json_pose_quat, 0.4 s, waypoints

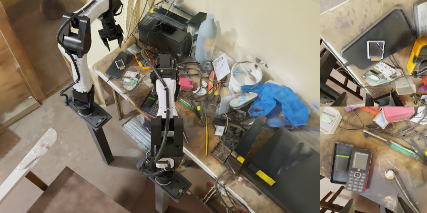R 236 -40 146, 29 13 -95, 43 -90 0, 47. L 279 318 130, -8 -21 -98, 90 -44 1, 46. Camera -286 -451 1211, 38 32 -87, 66 -75 1
{"right": {"position": [0.236, -0.040, 0.146], "rotation": [0.033, -0.963, -0.216, -0.158], "gripper": 0.047}, "left": {"position": [0.279, 0.318, 0.130], "rotation": [0.065, 0.842, 0.527, -0.091], "gripper": 0.046}}

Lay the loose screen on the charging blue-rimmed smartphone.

{"done": true}
